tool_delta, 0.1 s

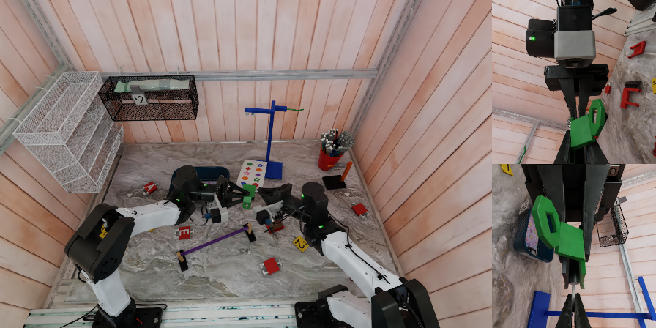R 47 655 429, -78 19 59, 3 -94 34, 2. L -1 644 403, 99 -1 -11, -3 94 -34, 14. Camera 893, 0 77 64, 100 0 0

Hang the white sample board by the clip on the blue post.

R500500500500500500498 L500500500500500500488
